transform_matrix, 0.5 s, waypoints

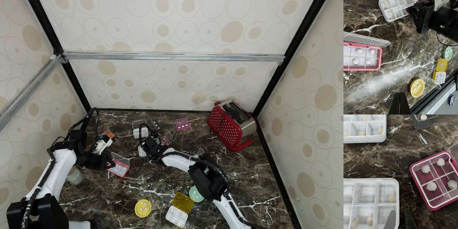R 422 86 27, 62 15 -77, 22 -98 -2, 13. L 266 256 161, 20 -57 -80, -24 -82 52, 2. Camera -89 -8 900, 67 0 -74, 2 -100 1
right matrix: 0.758 0.215 0.616 0.422 0.154 -0.976 0.152 0.086 0.634 -0.020 -0.773 0.027; gripper: 0.013
left matrix: 0.948 -0.245 0.202 0.266 -0.091 -0.819 -0.567 0.256 0.304 0.519 -0.799 0.161; gripper: 0.002

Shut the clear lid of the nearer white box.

right matrix: 0.741 0.215 0.636 0.415 0.132 -0.975 0.176 0.087 0.659 -0.047 -0.751 0.054; gripper: 0.010
left matrix: 0.948 -0.245 0.202 0.266 -0.091 -0.818 -0.568 0.256 0.304 0.520 -0.798 0.161
